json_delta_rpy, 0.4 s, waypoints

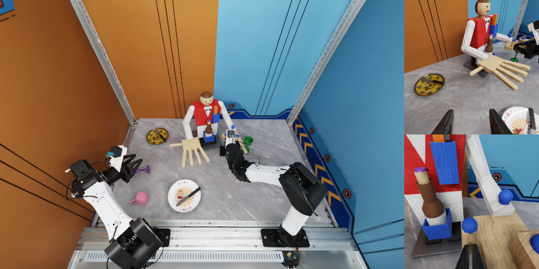R 432 -70 177, 97 9 -23, 9 -100 0, 5. L 246 337 286, 80 -55 -25, -57 -82 0, 41. Camera -123 55 885, 64 1 -77, 0 -100 -1

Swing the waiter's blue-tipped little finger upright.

{"right": {"position": {"x": -10.7, "y": -0.2, "z": 5.3}, "rotation": {"roll": 0.2, "pitch": -0.3, "yaw": 0.0}, "grip": 0.06}, "left": {"position": {"x": 3.4, "y": -0.5, "z": -5.6}, "rotation": {"roll": 2.9, "pitch": 1.8, "yaw": -0.6}, "grip": 0.44}}
